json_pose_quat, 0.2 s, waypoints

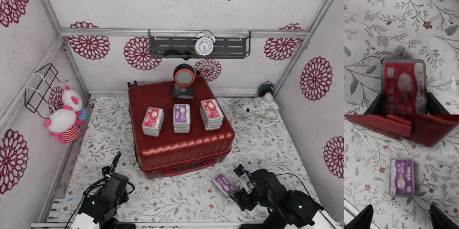R 137 -194 107, 47 35 -81, 59 -80 0, 80. L 154 300 42, 53 16 -83, 30 -95 1, 59. Camera -121 77 879, 64 -2 -77, -1 -100 1
{"right": {"position": [0.137, -0.194, 0.107], "rotation": [0.095, -0.904, -0.298, -0.292], "gripper": 0.080}, "left": {"position": [0.154, 0.300, 0.042], "rotation": [0.037, -0.945, -0.148, -0.288], "gripper": 0.059}}

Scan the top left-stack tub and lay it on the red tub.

{"right": {"position": [0.137, -0.195, 0.107]}, "left": {"position": [0.154, 0.303, 0.042], "rotation": [0.043, -0.945, -0.150, -0.289], "gripper": 0.049}}
